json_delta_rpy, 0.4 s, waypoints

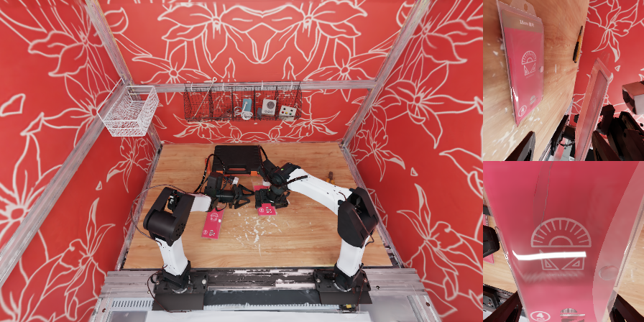R 264 -37 113, -3 23 -97, 9 -97 -23, 85. L 318 34 96, 13 -93 -34, 13 -33 94, 57. Camera -131 61 897, 64 1 -77, -1 -100 -2

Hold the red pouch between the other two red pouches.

{"right": {"position": {"x": -5.3, "y": 15.8, "z": -0.2}, "rotation": {"roll": 2.9, "pitch": 0.5, "yaw": 2.5}, "grip": 0.47}, "left": {"position": {"x": -5.3, "y": 23.1, "z": 24.0}, "rotation": {"roll": -2.1, "pitch": -3.8, "yaw": -1.1}, "grip": 0.76}}
